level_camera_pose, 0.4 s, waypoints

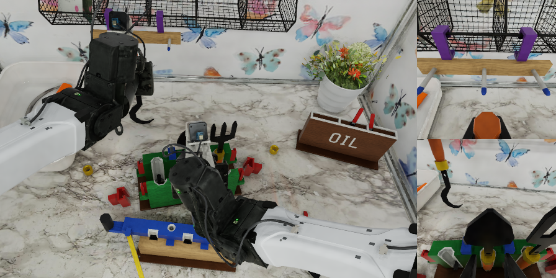R 0 530 352, -19 37 91, 98 2 20, 31. L -129 439 514, 0 35 94, 100 -1 1, 20. Camera 698, 5 80 60, 100 -6 0
R500632338481537591598502520031 L468610378500535594600499501020

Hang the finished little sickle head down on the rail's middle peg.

R500634338481539590598500520032 L468610380499534594600499501000
